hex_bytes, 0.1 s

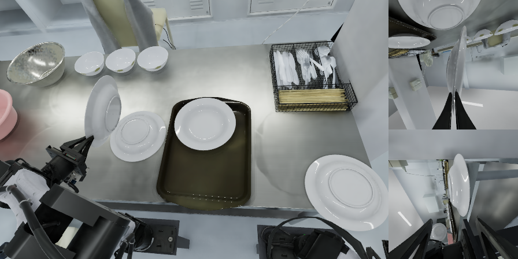R 377 666 7, -6 19 98, -2 98 -19, 74. L -370 496 282, 36 26 89, -89 -20 42, 4. Camera 713, -11 86 50, 99 13 0

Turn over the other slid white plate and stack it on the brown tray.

7FF81B81083E80A7F92DA7F577D8CB89F7A597CFFF
